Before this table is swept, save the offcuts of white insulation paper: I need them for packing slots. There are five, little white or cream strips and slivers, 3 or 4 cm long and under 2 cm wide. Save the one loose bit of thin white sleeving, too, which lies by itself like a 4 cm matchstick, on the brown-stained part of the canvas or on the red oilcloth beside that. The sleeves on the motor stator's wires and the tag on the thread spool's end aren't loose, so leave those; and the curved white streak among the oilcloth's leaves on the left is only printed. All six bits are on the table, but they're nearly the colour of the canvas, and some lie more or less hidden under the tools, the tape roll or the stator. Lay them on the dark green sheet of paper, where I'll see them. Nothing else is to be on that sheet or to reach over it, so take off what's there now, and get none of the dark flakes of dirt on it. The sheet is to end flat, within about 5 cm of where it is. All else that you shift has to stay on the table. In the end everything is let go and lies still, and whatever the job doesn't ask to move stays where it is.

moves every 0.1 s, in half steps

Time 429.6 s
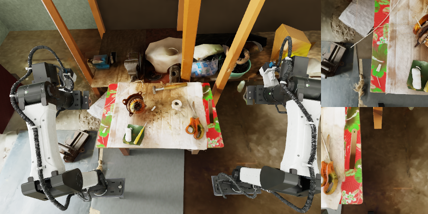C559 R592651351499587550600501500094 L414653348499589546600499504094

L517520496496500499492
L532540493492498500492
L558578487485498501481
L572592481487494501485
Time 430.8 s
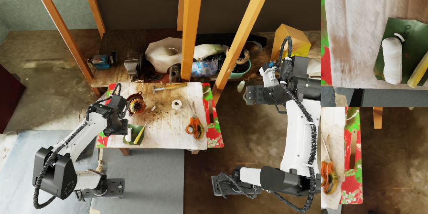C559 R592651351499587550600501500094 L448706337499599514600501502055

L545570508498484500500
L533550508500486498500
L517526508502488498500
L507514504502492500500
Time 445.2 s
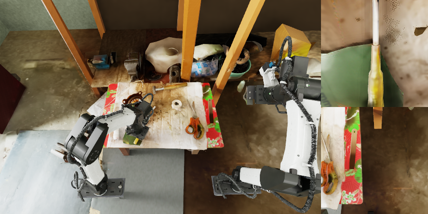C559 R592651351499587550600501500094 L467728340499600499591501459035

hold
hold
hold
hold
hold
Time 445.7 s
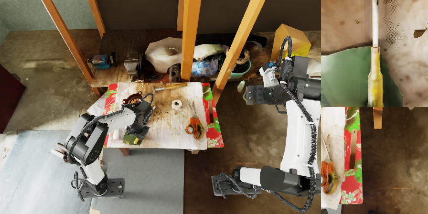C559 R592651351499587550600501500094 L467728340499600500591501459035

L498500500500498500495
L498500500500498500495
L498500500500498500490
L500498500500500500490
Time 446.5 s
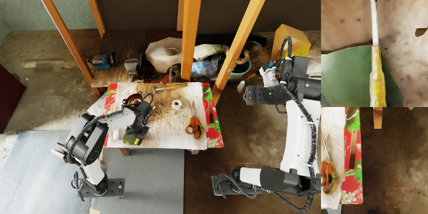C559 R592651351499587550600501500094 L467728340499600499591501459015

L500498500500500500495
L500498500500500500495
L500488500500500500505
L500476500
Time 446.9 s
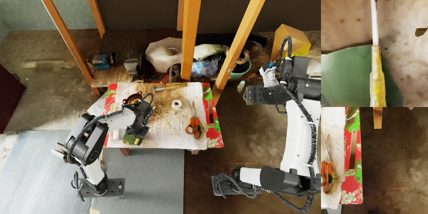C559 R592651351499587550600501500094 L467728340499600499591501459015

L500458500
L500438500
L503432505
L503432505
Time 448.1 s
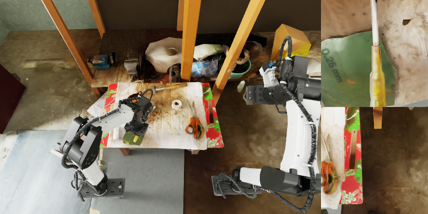C559 R592651351499587550600501500094 L467719340499600499591501459015

L500492502
hold
hold
hold
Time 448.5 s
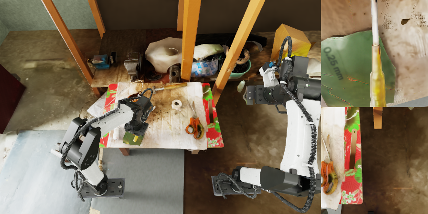C559 R592651351499587550600501500094 L467718340499600499591501459015

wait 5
L527502500
L551502501
L578504499
L589514498
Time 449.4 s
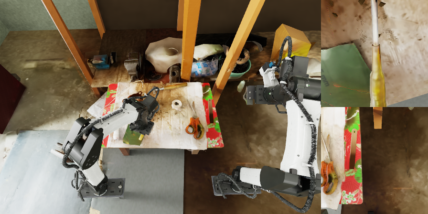C559 R592651351499587550600501500094 L477715341502600503590500457015

L563538492493496505500
L537554492490494506500
L512558492492494506500
L506556499495496503500
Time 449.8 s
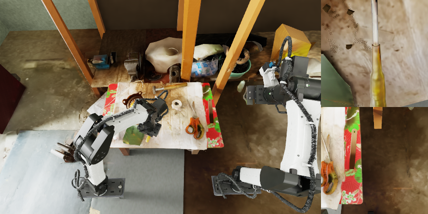C559 R592651351499587550600501500094 L483719339499600500591501459015

L506552501
L504552499
L499558494
L498558491495500503500
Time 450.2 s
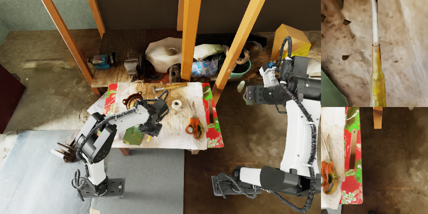C559 R592651351499587550600501500094 L484722341501600501591500459015

L496550491495500503500
L498542491
L498538491495500503516
L496536491495502505516
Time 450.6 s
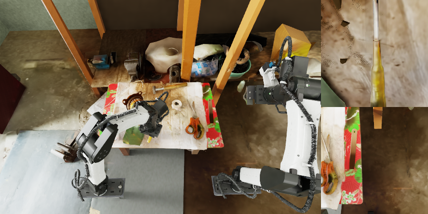C559 R592651351499587550600501500094 L484724341501600502592500460025

L494536488493502505510
L494536488493502505500
L494530488495502503500
L497518493
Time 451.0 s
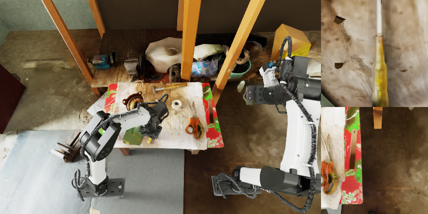C559 R592651351499587550600501500094 L483728340499600499591501460030

L502492498
L503474503
L502458502
L502442502
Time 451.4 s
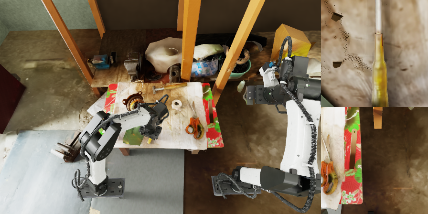C559 R592651351499587550600501500094 L483727339499600499591501459030

L502434502
L502432502
L498442500
L498448500
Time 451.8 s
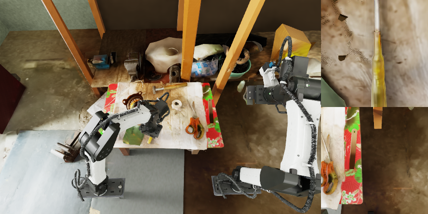C559 R592651351499587550600501500094 L484724340498600498591501459030

L500454500
L502458502
L503458503
L503458505505500497500
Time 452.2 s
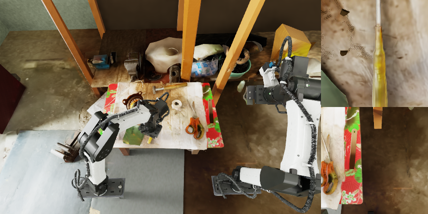C559 R592651351499587550600501500094 L483722339497600498591501459030

L503462505
L502476502
L498494498
L497504495
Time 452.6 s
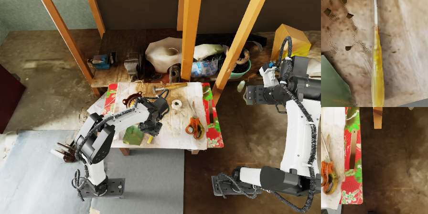C559 R592651351499587550600501500094 L484718340499600500591501459030

L498504498
L500504500
L500504500
L500504500
L500504500
L500504500
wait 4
L473486502
L446470504500496500500
L401460504500494500500
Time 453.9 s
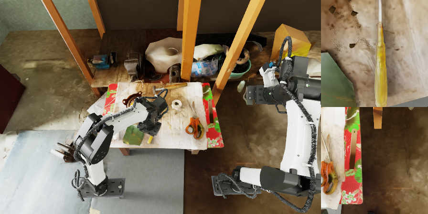C559 R592651351499587550600501500094 L481716340499600500592501460030

L361456505500492500500
L343466503498492502500
L344478501496496501500
L348502502495500503500
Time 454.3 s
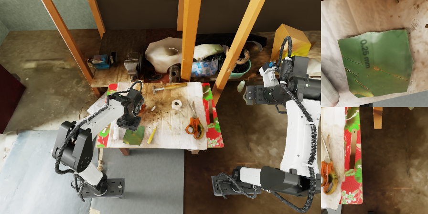C559 R592651351499587550600501500094 L457710344500600501595500470030

L349520505495502503500
L353526508496502501500
L359524517500504500500
L378520523504506499500
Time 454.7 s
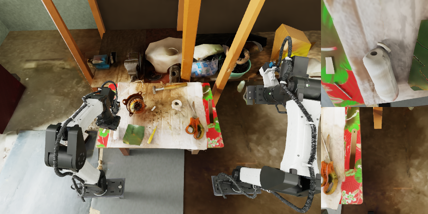C559 R592651351499587550600501500094 L432713345499600497597500477030

L396522524504508499500
L424522518502510500500
L443524516500508500500
L466520513500508500500
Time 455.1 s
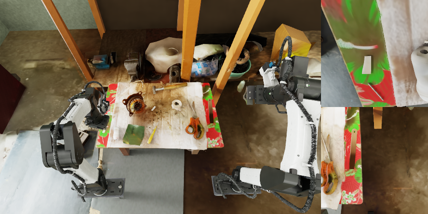C559 R592651351499587550600501500094 L420715346500600498597500476030

L480514514502506500500
L489508514502506500500
L489508512
L489508512
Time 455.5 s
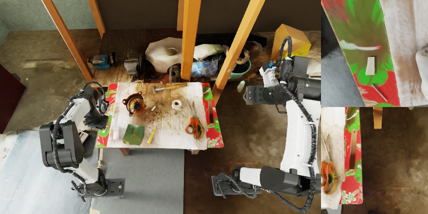C559 R592651351499587550600501500094 L420715347500600498597500474030

L489508512
L491506510
L494502509
L496500507
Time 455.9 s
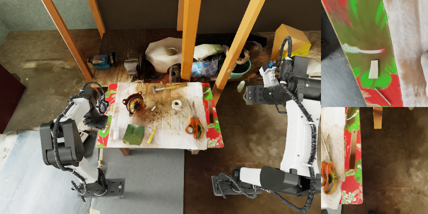C559 R592651351499587550600501500094 L419716348500600498596500473030

L497500503
hold
hold
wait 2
L500516498
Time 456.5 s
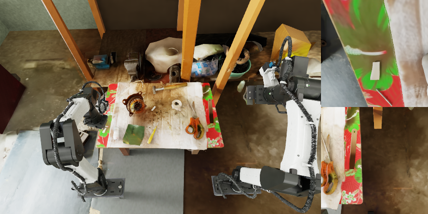C559 R592651351499587550600501500094 L418716348500600499596500473030

L500534498
L501550496
L500562490
L501560488
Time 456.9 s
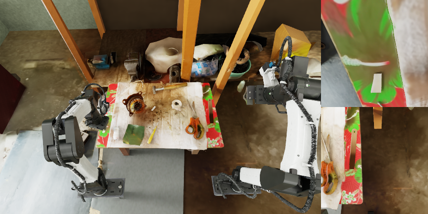C559 R592651351499587550600501500094 L418722349500600499596500473030

L500552492
L502542492
L502536492
L501534488
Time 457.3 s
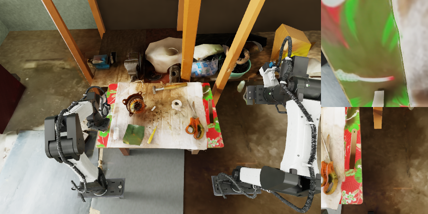C559 R592651351499587550600501500094 L418728350500600500596500473030

L501534486
L502526484
L502520484
L502514484498500500495
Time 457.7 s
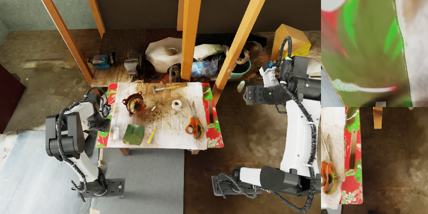C559 R592651351499587550600501500094 L418730350499600501596501473029

L502514482496500501495
L502512480496500501494
L503512478494500501494
L501512478494498501494
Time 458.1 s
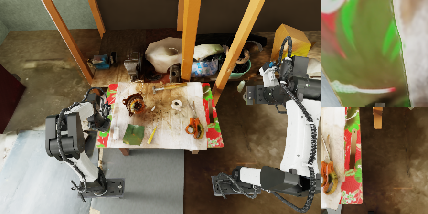C559 R592651351499587550600501500094 L418730350500600502596500473021

L501512480494500501494
L500512482494500501494
L500512482494500501494
L500512482494500501494
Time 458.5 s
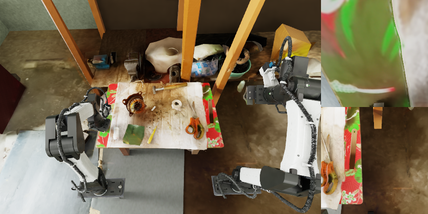C559 R592651351499587550600501500094 L418730350500600502596500473013

L500512482494500501495
L500512482494498501495
L500512482494498501495
L500512482494500501495
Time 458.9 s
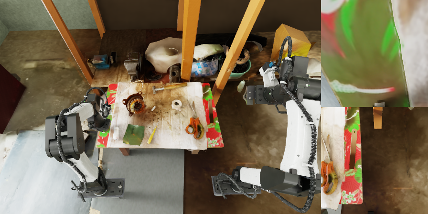C559 R592651351499587550600501500094 L419730350500600503596500473008

L500512482494500501495
L500512482491500502495
L500500482491500502507
L500488482491498502500
L500468482492500500500
